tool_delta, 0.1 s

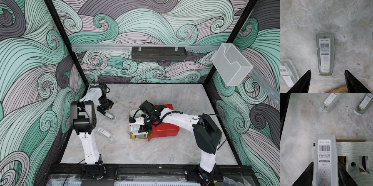R -4 780 362, -53 85 -4, -9 -1 100, 44. L -248 815 516, 0 100 1, 51 -1 86, 66. Camera 884, 0 76 65, 100 0 0

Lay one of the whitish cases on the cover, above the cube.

R496501506501501501490 L500500500500500500499
